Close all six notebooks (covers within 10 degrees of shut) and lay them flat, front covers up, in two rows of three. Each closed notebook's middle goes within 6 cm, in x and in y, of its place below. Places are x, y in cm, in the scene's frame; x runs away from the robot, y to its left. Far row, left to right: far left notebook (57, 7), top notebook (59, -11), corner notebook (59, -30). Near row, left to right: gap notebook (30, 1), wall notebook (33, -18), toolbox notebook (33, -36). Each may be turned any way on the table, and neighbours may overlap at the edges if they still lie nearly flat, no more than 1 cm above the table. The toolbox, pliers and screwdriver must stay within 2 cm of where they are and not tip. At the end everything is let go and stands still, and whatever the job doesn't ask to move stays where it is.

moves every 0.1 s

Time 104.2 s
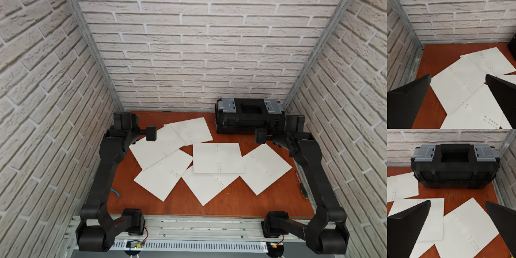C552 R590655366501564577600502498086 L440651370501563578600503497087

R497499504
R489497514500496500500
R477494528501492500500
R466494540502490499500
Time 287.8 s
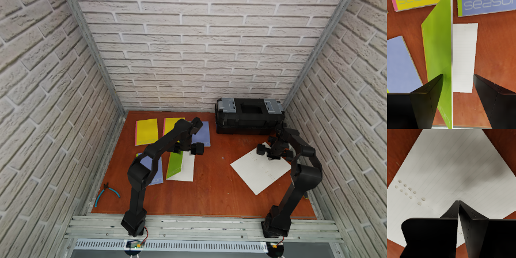C552 R613716364502600502596499474000 L492698362496600507599505491047

L511511499499500496500
L508507499
L507509499500500497500
L507512499500500496500
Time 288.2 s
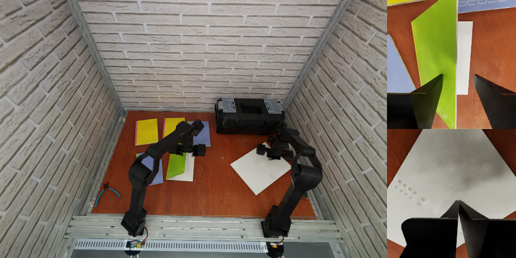C552 R613716364502600502596499474000 L495701362500600506600501491047

L508514499499500495500
L508513499499500495500
L508513499499500496500
L508514498500500496500
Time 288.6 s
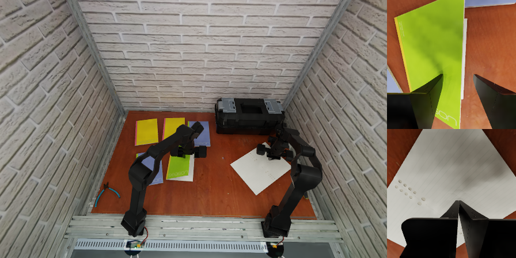C552 R613716364502600502596499474000 L498707362506600505599494491047

L507514498500500496500
L506514498499500496500
L506513499
L505514499
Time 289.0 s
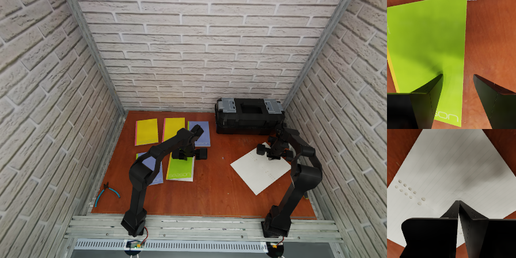C552 R613716364502600502596499474000 L500712361511599505599490491047

L505515499
L504514499
L503510499
L502509500
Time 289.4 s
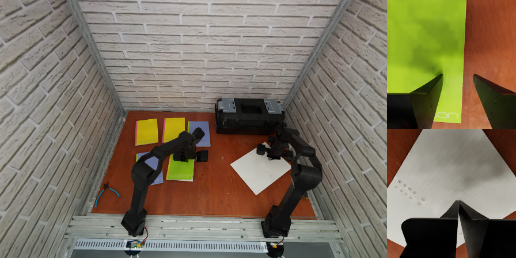C552 R613716364502600502596499474000 L501716361511599505599490491047

L501509500
L501510499
L501509499
L501507499
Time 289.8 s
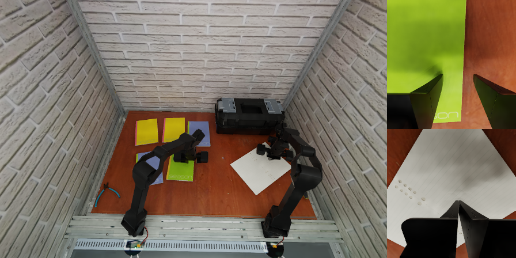C552 R613716364502600502596499474000 L502720361511599505599490491047

L501502499
L500497499
L501495500
L501495500
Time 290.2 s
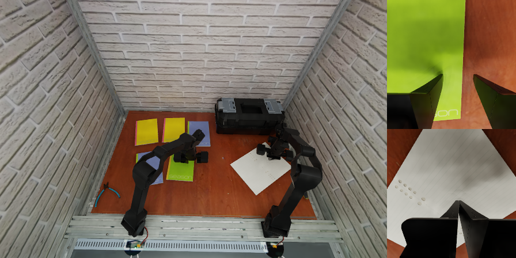C552 R613716364502600502596499474000 L502719361511599504599490491047

L501495500
L500496499
L501495500
L501495500
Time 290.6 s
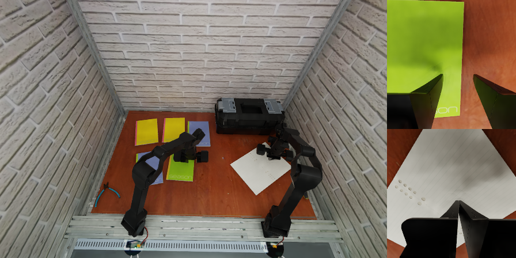C552 R613716364502600502596499474000 L502718361511599504599490491047

L501495500
L501495500
L500495500
L500495500
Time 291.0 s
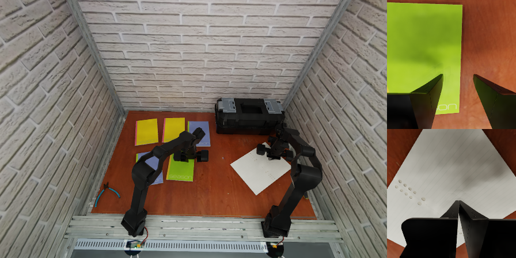C552 R613716364502600502596499474000 L502716361511599504599490491047

L500495499
L501495500
L501497500
hold
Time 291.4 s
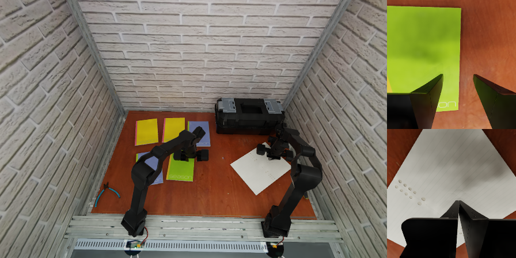C552 R613716364502600502596499474000 L502714361511599504599490491047

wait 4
L502501500
L509500501501498499500
L520499502502495498500
L530499502502492496500
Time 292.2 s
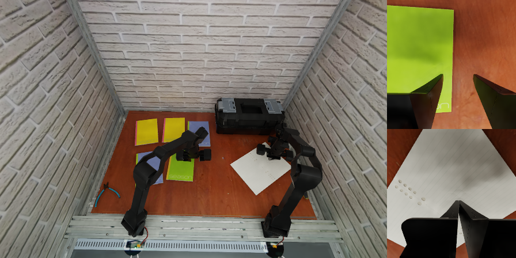C552 R613716364502600502596499474000 L507714361512599507599488496047

L539499502502490495500
L547499500502489494500
L553500496501488493500
L558499493501486492500
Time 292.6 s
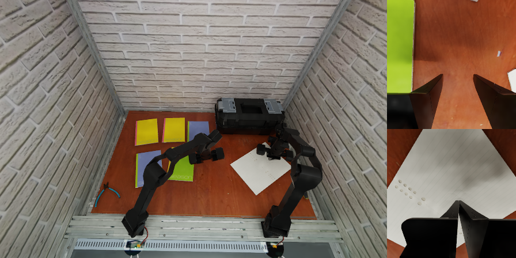C552 R613716364502600502596499474000 L526714360519598511597480511047

L561500488500486491500
L561499484500486490500
L560500480499486490500
L557500477498487490500
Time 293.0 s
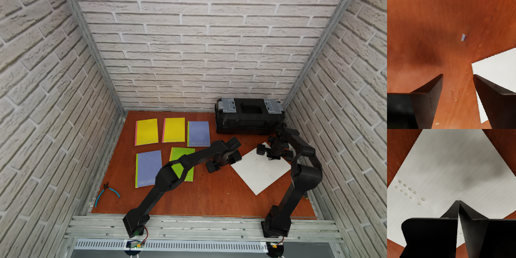C552 R613716364502600502596499474000 L550715353528595515590468530047

L554500474497488490500
L547501474496489490500
L541500475496490492500
L533500479497492493500
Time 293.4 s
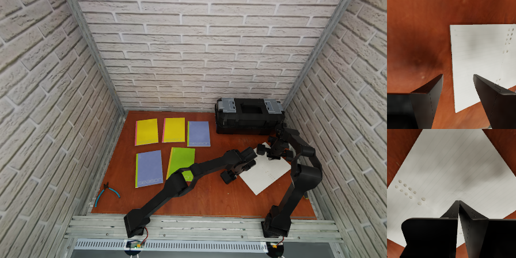C552 R613716364502600502596499474000 L568715343537592516580460544047

L524500483497494495500
L513500489498497497500
L505500496
hold
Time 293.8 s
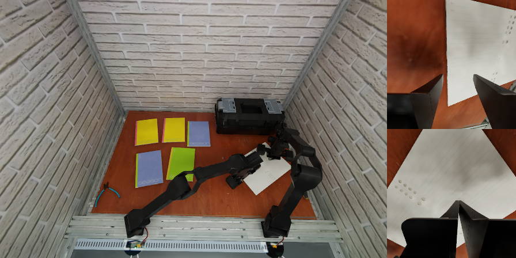C552 R613716364502600502596499474000 L573716339540591515577458549047

hold
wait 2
R501503501 L502502502
R502505502 L503504502
R502507501500501499500 L502505503
